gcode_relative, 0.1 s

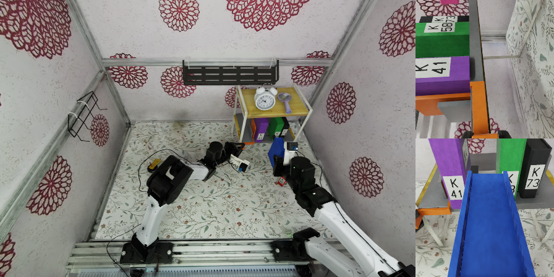R 313 -248 226, 92 3 -39, 2 -100 -4, 30. L 426 -113 157, 53 -84 -10, -5 8 -100, 18. Camera -122 64 880, 64 -1 -77, -2 -100 0

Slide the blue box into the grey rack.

T1 G91 G1 X6.9 Y-1.5 Z1.8 A0.4 B0.1 C-0.8 S18.7
T2 G91 G1 X0.0 Y0.0 Z0.0 A0.0 B0.0 C0.0 S3.0
